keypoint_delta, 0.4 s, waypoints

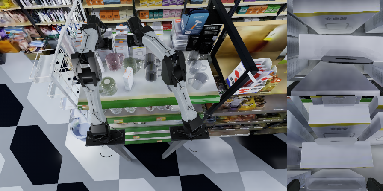R -38 682 745, -5 76 65, 100 1 7, 92. L -269 711 725, -2 91 42, 100 0 5, 90. Camera 827, -1 88 47, 100 1 0

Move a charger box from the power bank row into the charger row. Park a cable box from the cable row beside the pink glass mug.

R500533501497511486506509487 L500500500504500500495500500
